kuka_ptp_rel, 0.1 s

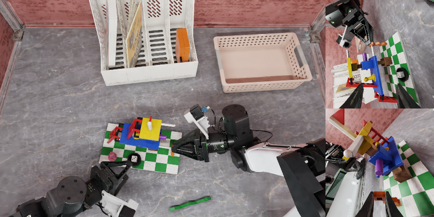R joints 22 101 31 35 -68 14, 240 -36 91, -7 97 -23, 69 -11 -71, 17. L joints -52 32 12 -7 -4 79, 161 100 125, 58 -67 -46, -41 25 -88, 51. Camera 12 -6 847, 42 1 -91, 2 -100 -1

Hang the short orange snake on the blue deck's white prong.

R: PTP_REL {A1 -0.03, A2 -0.01, A3 -0.01, A4 -0.03, A5 -0.02, A6 -0.06}
R: GRIP(0.0)
L: GRIP(53.0)
